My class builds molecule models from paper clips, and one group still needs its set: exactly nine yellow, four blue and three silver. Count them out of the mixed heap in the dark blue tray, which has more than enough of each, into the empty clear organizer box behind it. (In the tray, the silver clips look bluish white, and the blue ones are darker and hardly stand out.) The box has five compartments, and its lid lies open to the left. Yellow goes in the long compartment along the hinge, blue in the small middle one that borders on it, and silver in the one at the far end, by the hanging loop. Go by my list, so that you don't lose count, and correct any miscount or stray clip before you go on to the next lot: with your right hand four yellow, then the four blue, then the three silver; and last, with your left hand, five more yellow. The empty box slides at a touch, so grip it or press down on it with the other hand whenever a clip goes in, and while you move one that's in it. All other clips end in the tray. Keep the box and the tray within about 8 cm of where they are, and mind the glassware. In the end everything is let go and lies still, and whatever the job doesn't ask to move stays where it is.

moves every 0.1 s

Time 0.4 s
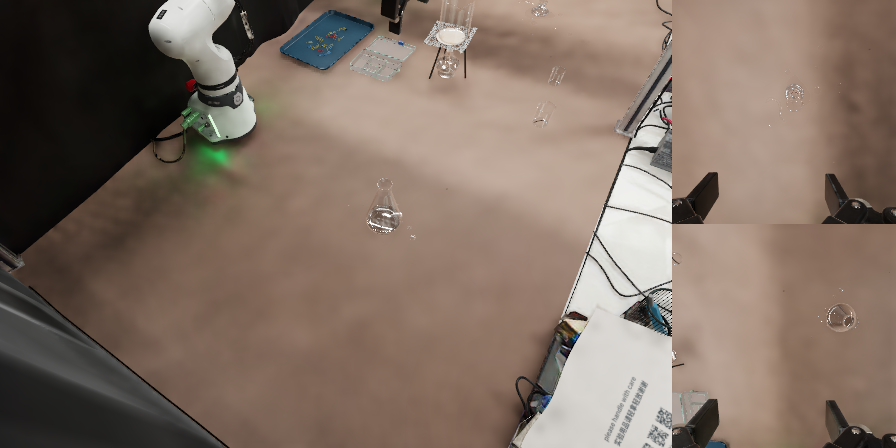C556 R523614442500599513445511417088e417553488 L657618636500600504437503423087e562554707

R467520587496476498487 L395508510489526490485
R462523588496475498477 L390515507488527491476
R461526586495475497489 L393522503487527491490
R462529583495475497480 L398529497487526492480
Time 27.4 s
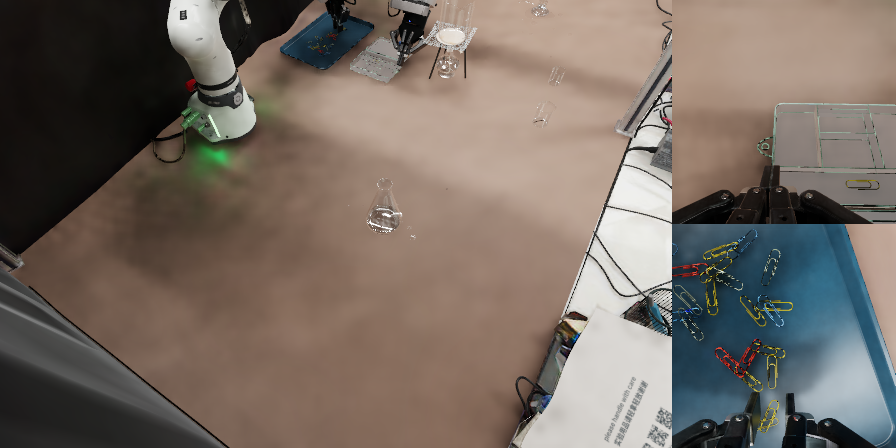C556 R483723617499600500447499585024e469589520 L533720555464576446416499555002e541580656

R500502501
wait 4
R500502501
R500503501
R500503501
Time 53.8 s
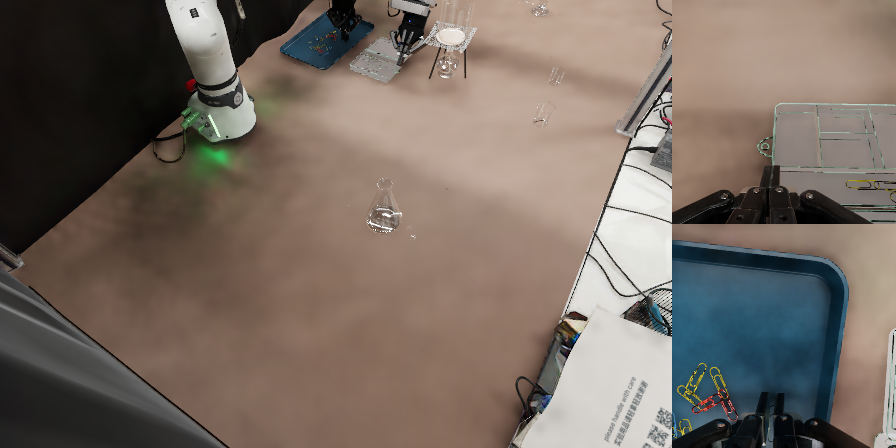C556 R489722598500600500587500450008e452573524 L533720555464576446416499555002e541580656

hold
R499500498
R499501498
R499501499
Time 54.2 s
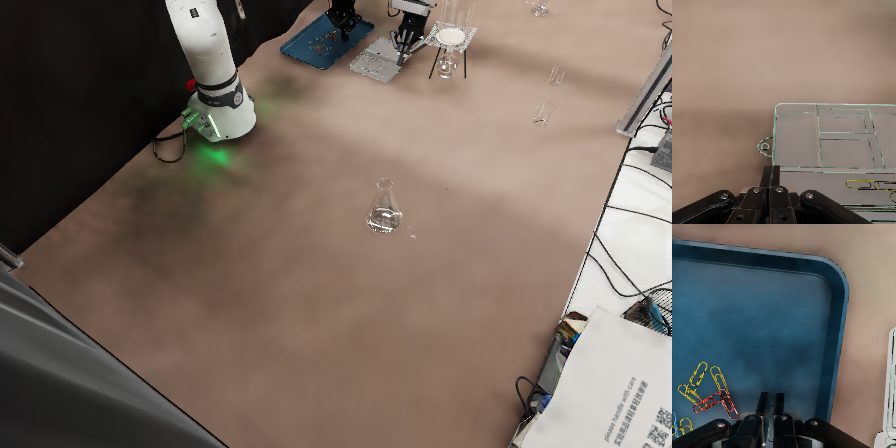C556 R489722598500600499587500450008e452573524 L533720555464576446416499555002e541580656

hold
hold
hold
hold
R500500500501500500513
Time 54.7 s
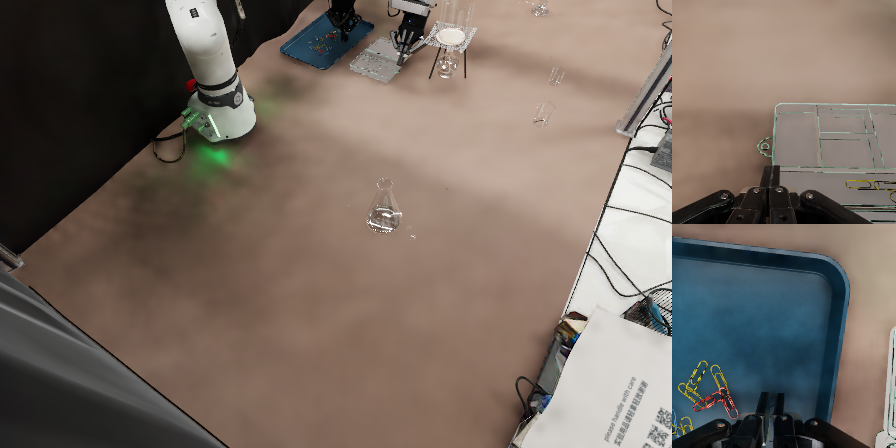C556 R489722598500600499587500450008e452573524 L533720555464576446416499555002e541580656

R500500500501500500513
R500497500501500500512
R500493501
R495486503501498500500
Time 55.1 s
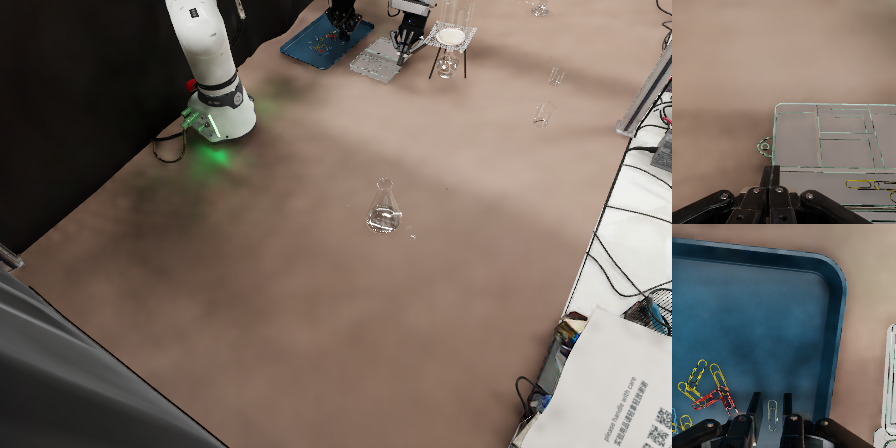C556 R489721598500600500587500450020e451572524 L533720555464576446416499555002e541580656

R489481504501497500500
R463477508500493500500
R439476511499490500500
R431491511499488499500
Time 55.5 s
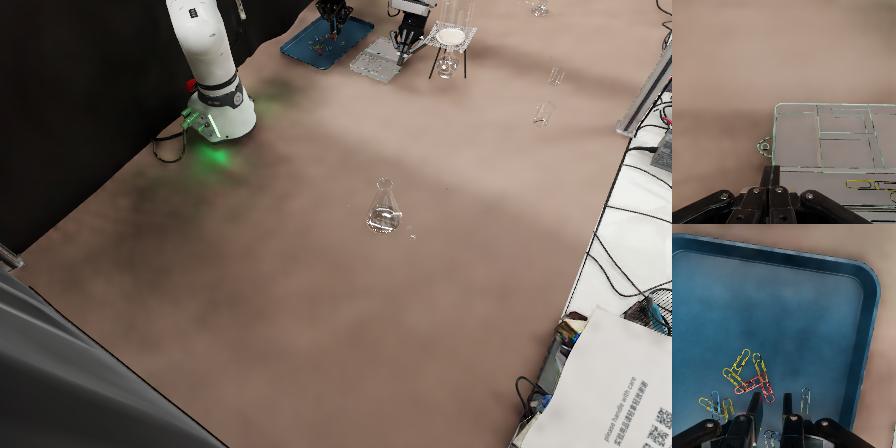C556 R478716601499600501590501456020e447569523 L533720555464576446416499555002e541580656

R434506509498489499500
R458515505499493499500
R480517505500496498500
R499513504
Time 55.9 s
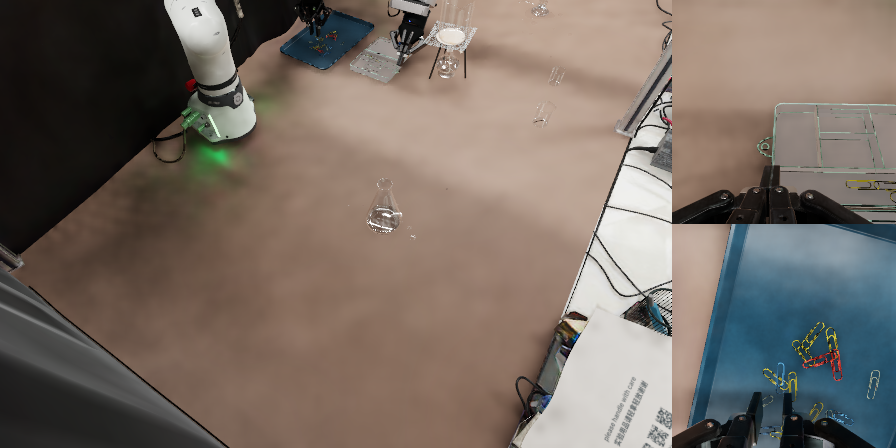C556 R463717601499600499593501464020e442567525 L533720555464576446416499555002e541580656

R506510505
R505508507
R503507508
R501507509
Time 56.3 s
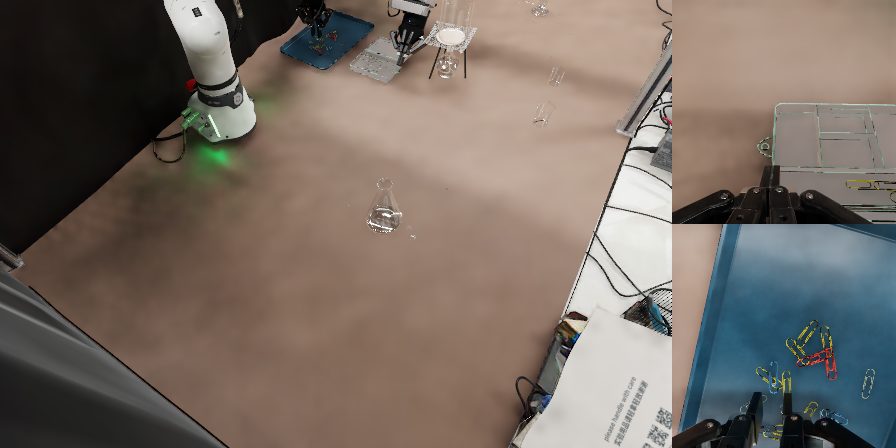C556 R464718601500600499593500464020e442567525 L533720555464576446416499555002e541580656

R501507509
R500507508
R500507507
R502505506
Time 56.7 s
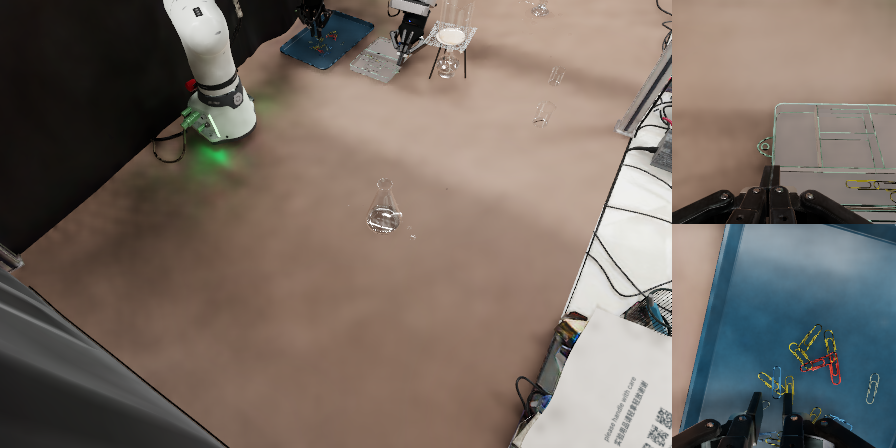C556 R464719602501600500593499464020e443568526 L533720555464576446416499555002e541580656

R503503505
R503500503
R502499501
hold
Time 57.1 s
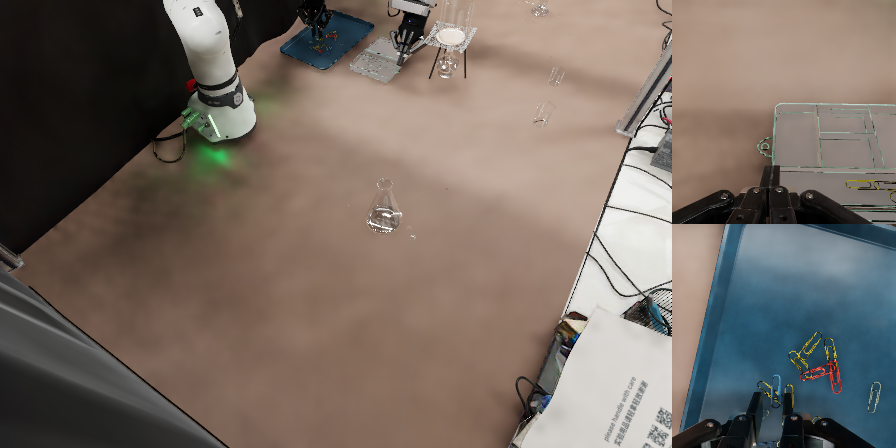C556 R465720603500600500593500464020e444569527 L533720555464576446416499555002e541580656

R500498498
R499499498
R499499498
R499499498
R499499498
R499499498
R499499498
R499499498
R499500498
R499502498
R499503498
R499504498
R499503499
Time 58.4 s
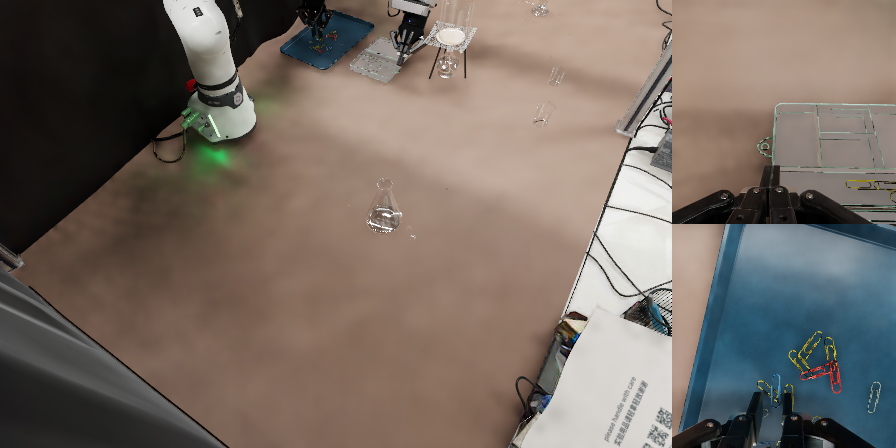C556 R465720603501600500594499465020e444569527 L533720555464576446416499555002e541580656

R499503499
R500503499
R500503499
R500503499
R500502500
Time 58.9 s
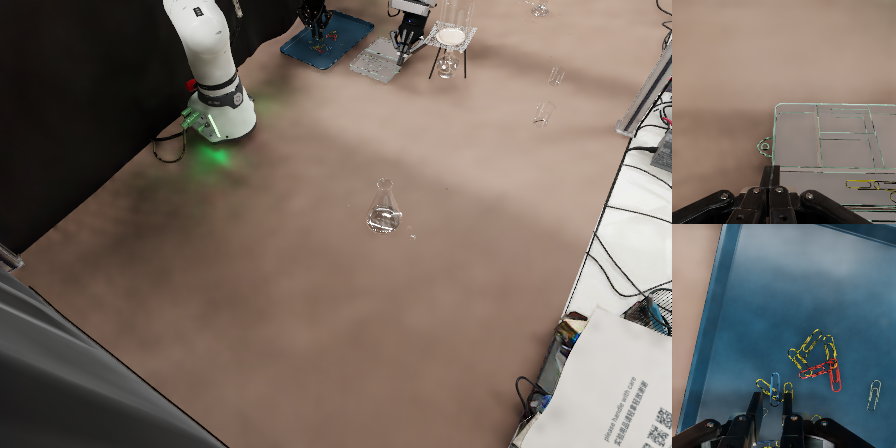C556 R465721602501600499593499464020e444569527 L533720555464576446416499555002e541580656

R499502501
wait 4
R501500502
R501500502
R501500502
hold
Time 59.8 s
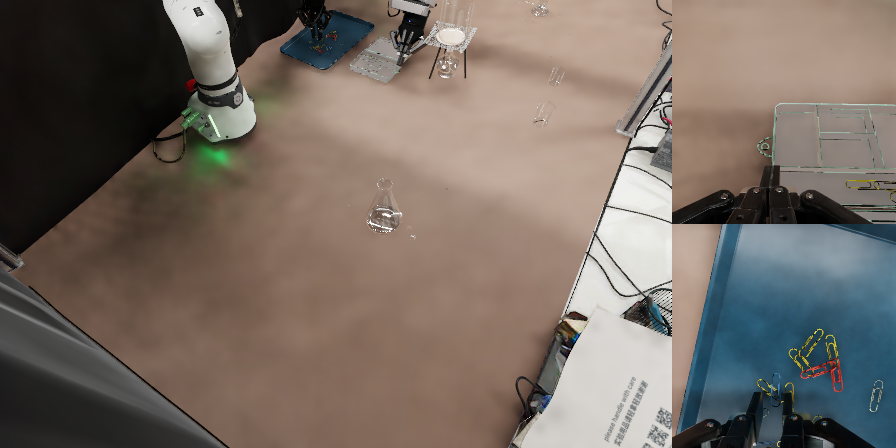C556 R464721602501600500593499464020e444569527 L533720555464576446416499555002e541580656

R501501501
R501503501
R500503501
R500502501
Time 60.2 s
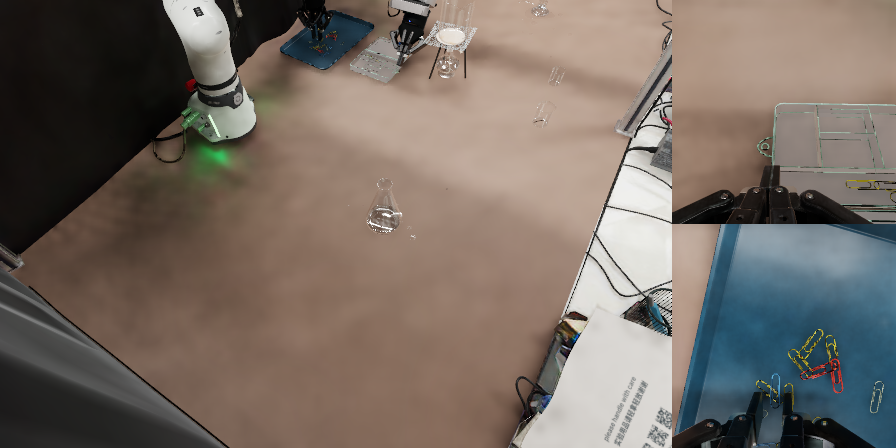C556 R464722602500600500593499464020e444569527 L533720555464576446416499555002e541580656

hold
hold
hold
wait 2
R501501501
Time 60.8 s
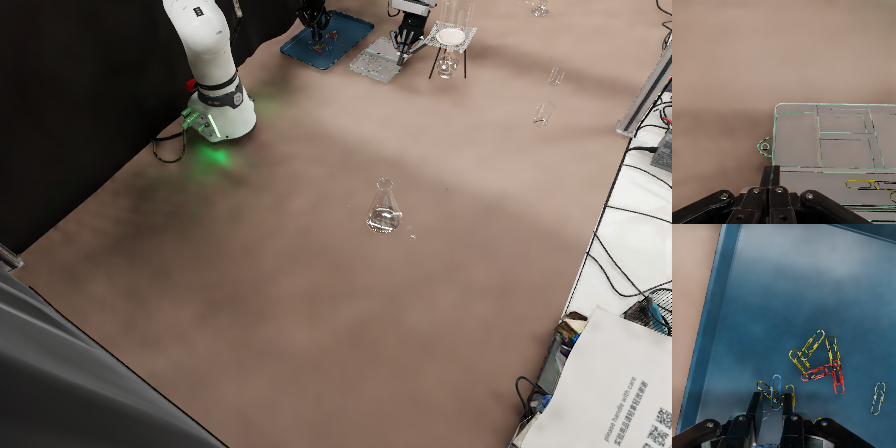C556 R464722603500600500593500464020e445570527 L533720555464576446416499555002e541580656

R501503500
R500503500
R500503500
hold
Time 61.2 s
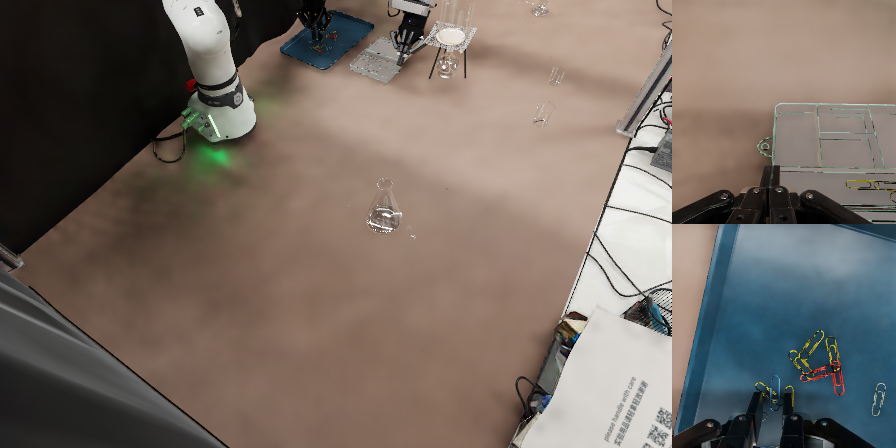C556 R465722603501600500593499464020e445570528 L533720555464576446416499555002e541580656

hold
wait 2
R499502500
R499502500500500501487
R499502500500500501487
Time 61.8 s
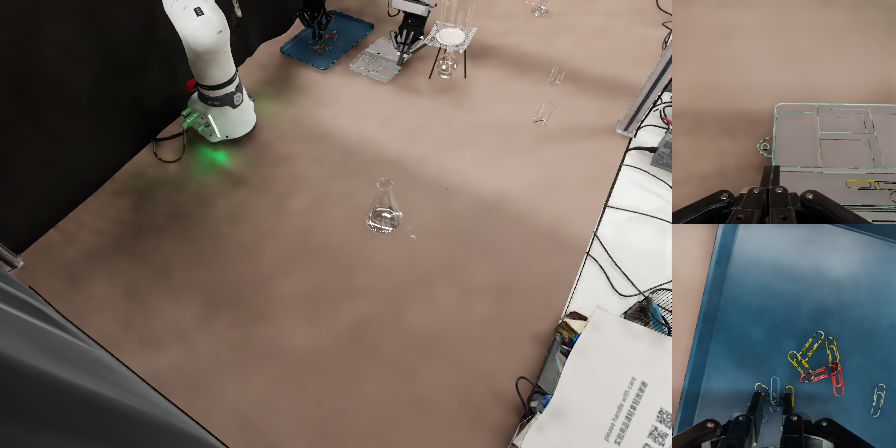C556 R465722603501600500593499464014e445570528 L533720555464576446416499555002e541580656

R499502500500500501487
R498503499
R499503499
R499503499
R499500499
R499497499
R499493499
R499489499
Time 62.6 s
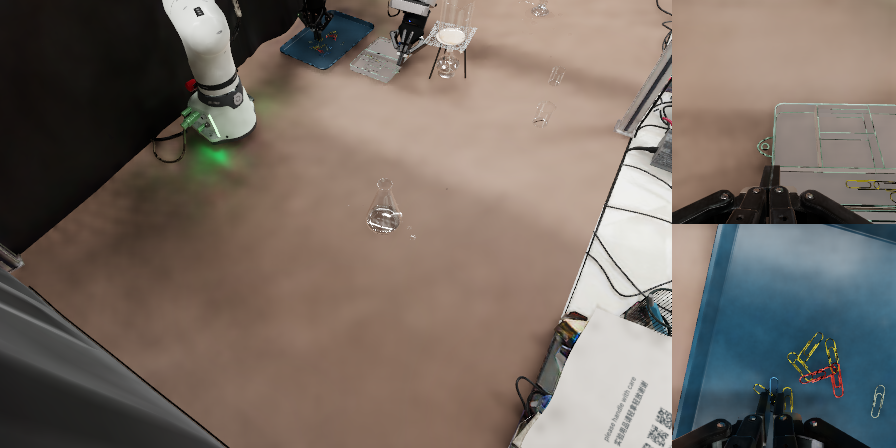C556 R465722603501600500593499464007e445570528 L533720555464576446416499555002e541580656

R499484499
R499479499
R508472490
R519466480
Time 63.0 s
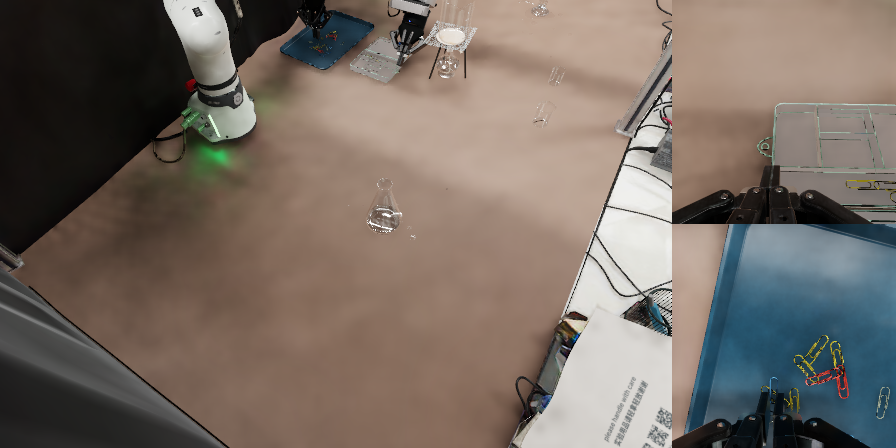C556 R464721604498600501593502463007e445570526 L533720555464576446416499555002e541580656

R526467473
R527470469
R517477473498499498500
R505482479
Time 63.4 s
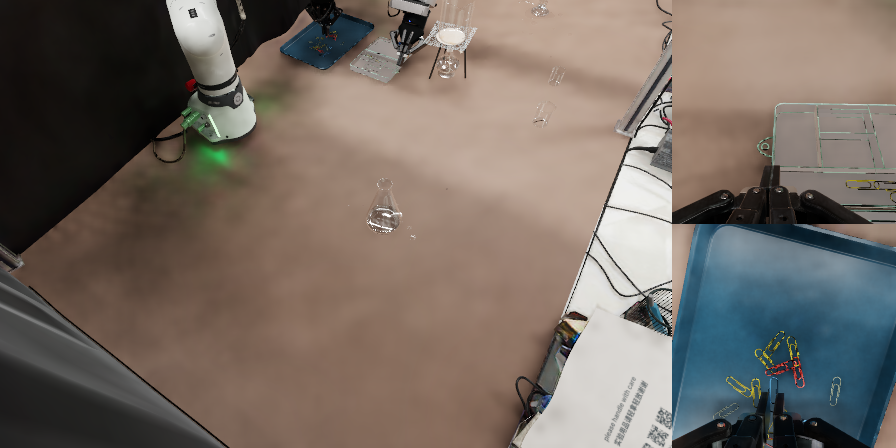C556 R473716600499600502593502463007e445567522 L533720555464576446416499555002e541580656

R498484485
R495485488
R497484488
R498484488
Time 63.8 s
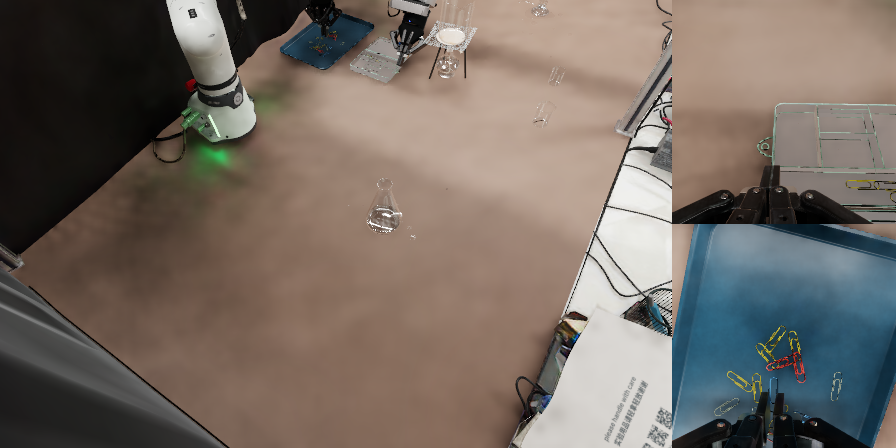C556 R472716599498600501593502463007e444567521 L533720555464576446416499555002e541580656

R501484489
R503486492499499497500
R505489496
R504493499
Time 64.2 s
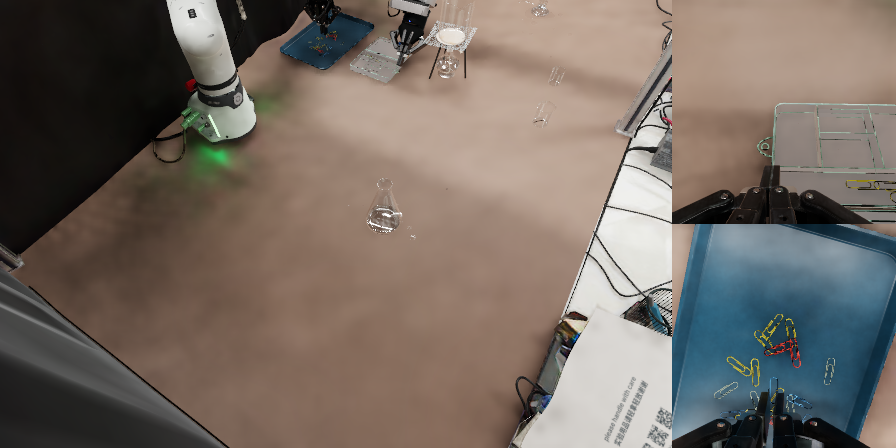C556 R472713596500600499593500464007e441564520 L533720555464576446416499555002e541580656

R502498501
R501501502
R500503503
R500503503
R500503503
R500503503
R500503503
R500503503
R500503503
R500503503
R499501506
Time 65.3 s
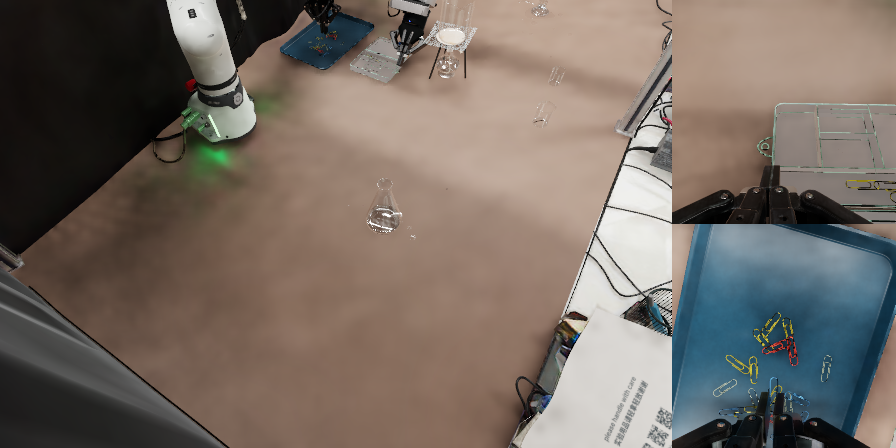C556 R472712595501600499593499464007e440564519 L533720555464576446416499555002e541580656

R499498510
R495500524
R491503537
R488511546
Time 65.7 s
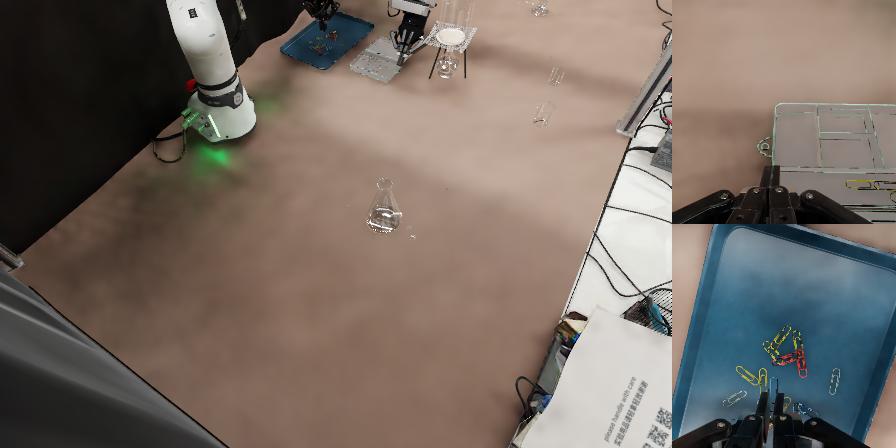C556 R470712601500600501594500466007e441565521 L533720555464576446416499555002e541580656

R486519550
R491525543
R496528534
R502523521499502498500
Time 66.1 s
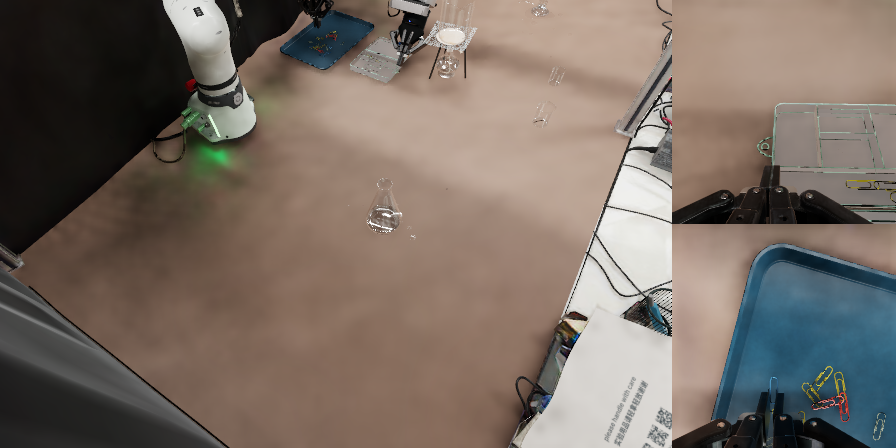C556 R465717613498600501594502466007e445571529 L533720555464576446416499555002e541580656

R506517511499502498500
R507511505499502497500
R507507503499502497500
R506504503499502496500
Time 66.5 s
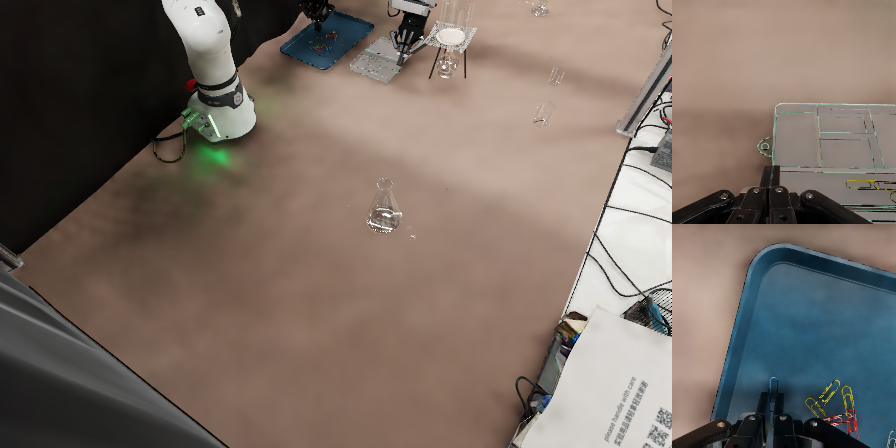C556 R465721614497600500594503465007e448574531 L533720555464576446416499555002e541580656

R505503503499502496500
R504503503499502496500
R504502503500501497500
R504502503500501497500
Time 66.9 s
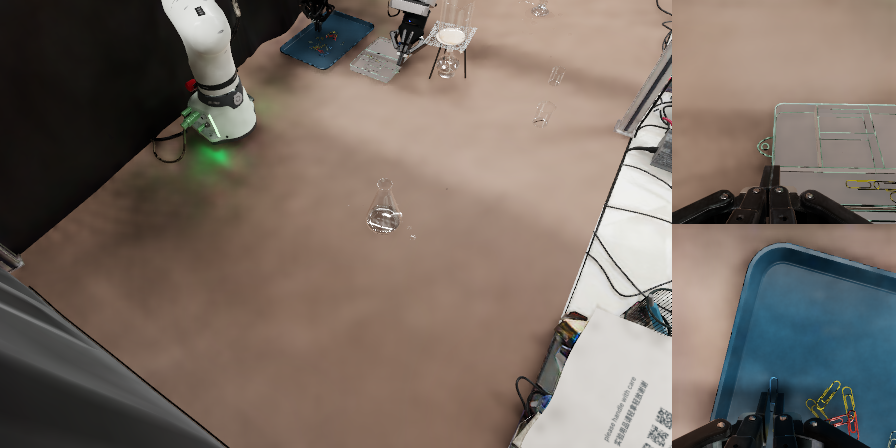C556 R465721614498600500594502465007e448574532 L533720555464576446416499555002e541580656

R505502503500501497500
R504502503500502497500
R502502503
R500501502
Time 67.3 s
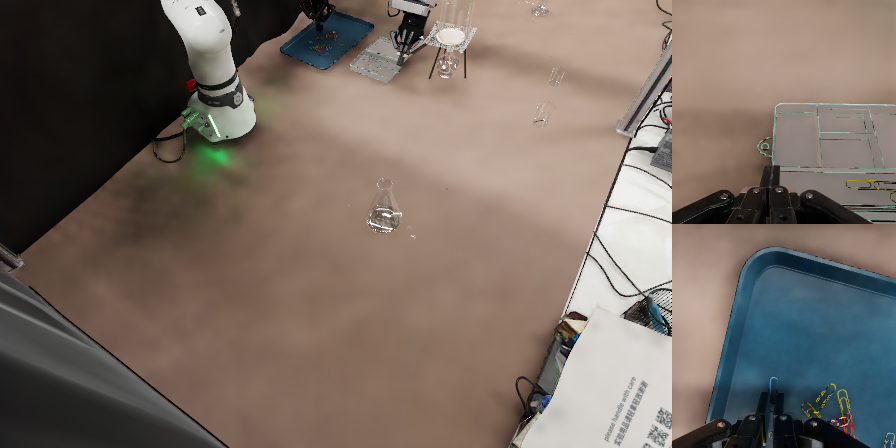C556 R466722615500600500593500464007e448575533 L533720555464576446416499555002e541580656

hold
hold
hold
hold
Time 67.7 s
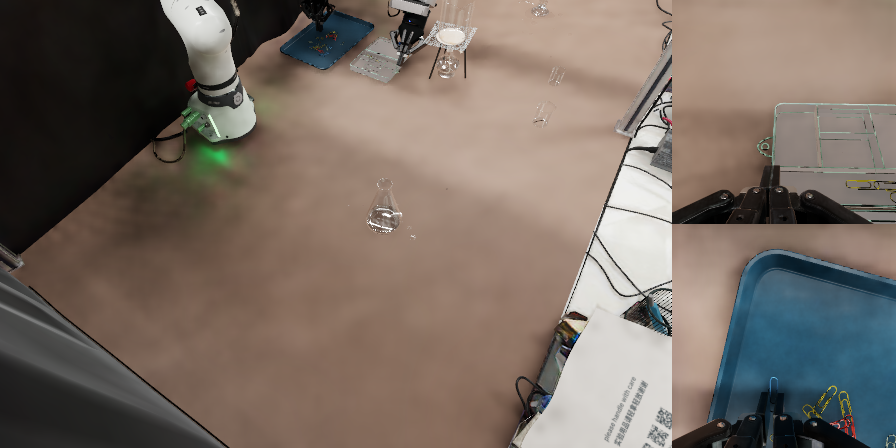C556 R466722615500600500593500464007e447575533 L533720555464576446416499555002e541580656

hold
hold
R500499499500499500517
R500499499500500500517
R500496499500500500517
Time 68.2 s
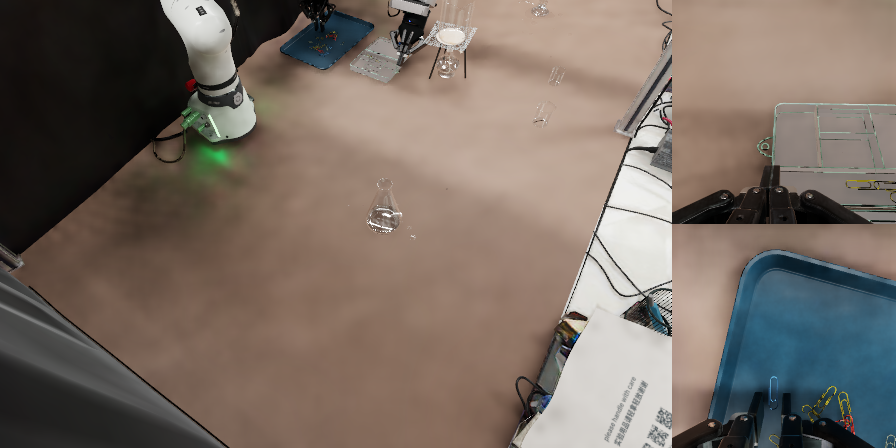C556 R466722615501600500593499464022e447575533 L533720555464576446416499555002e541580656

R500493499500500501506
R499491498500495501500
R499489497500490501500
R496486491500473500500
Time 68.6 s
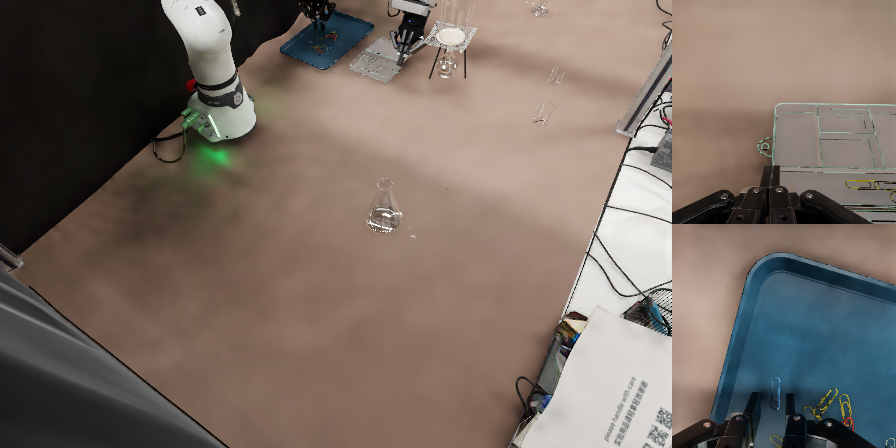C556 R466721616500600501595500469024e448575532 L533720555464576446416499555002e541580656

R495485483499458500500
R492488475499447500500
R491492468498442499500
R492496470498447499500
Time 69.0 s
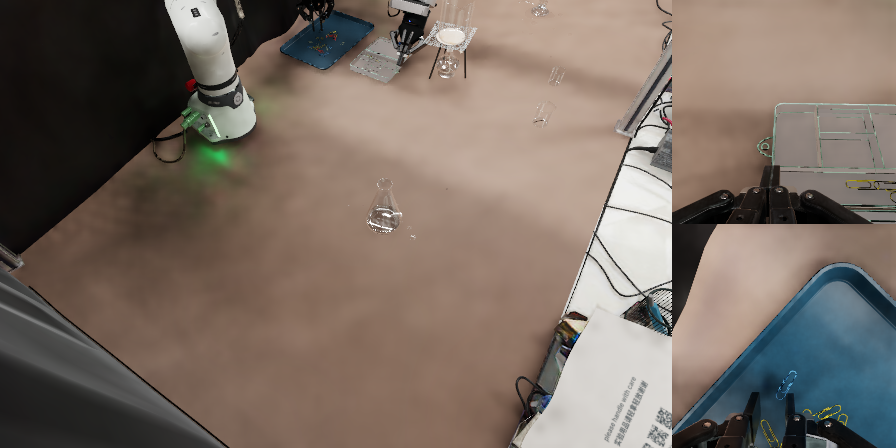C556 R465721613499600502598500519024e451574528 L533720555464576446416499555002e541580656

R493500474498454499500
R495499482498468499500
R496499488499479499500
R497497492499487499500
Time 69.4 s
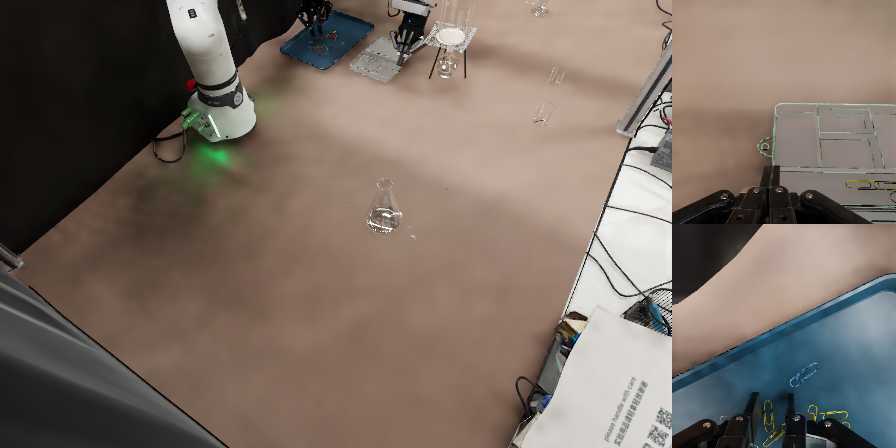C556 R464722609500600501588499548024e452574526 L533720555464576446416499555002e541580656

R497497494499492500500
R498496495499495500500
R498496495499496500500
R498496494499496500500
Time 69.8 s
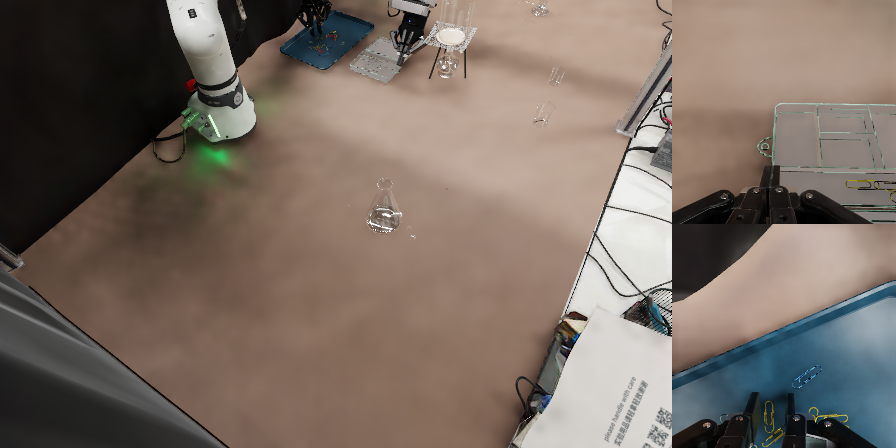C556 R464722609500600501586499551024e452574525 L533720555464576446416499555002e541580656

R499497494
R500497494
R501497495
R501497497
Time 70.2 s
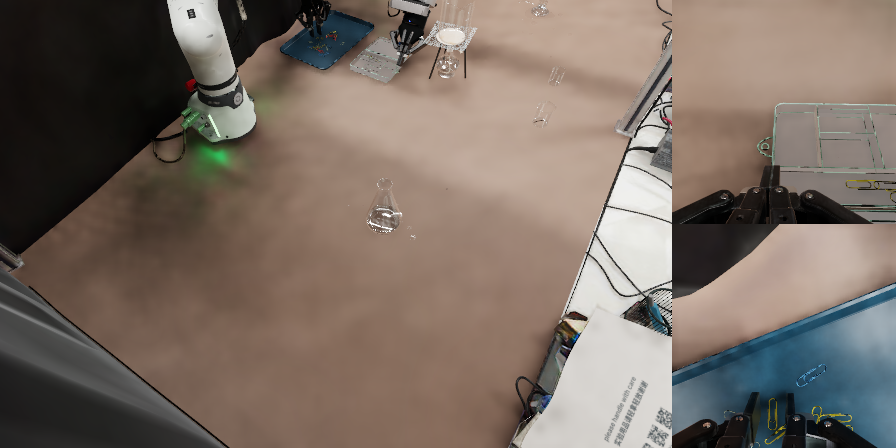C556 R463722608500600501585500553024e452574525 L533720555464576446416499555002e541580656

R500497498
R500497499
R500497499
R500498499
